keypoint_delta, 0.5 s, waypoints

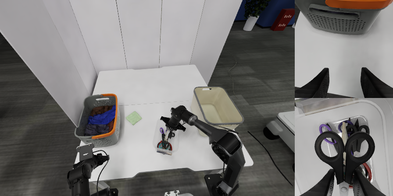R 133 779 452, -12 99 12, 87 16 -47, 23. L -293 721 248, -14 82 55, 97 0 25, 41. Camera 936, -2 73 69, 100 3 0

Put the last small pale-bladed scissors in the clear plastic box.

R476547515536508475496497497 L500500500504500501496499499
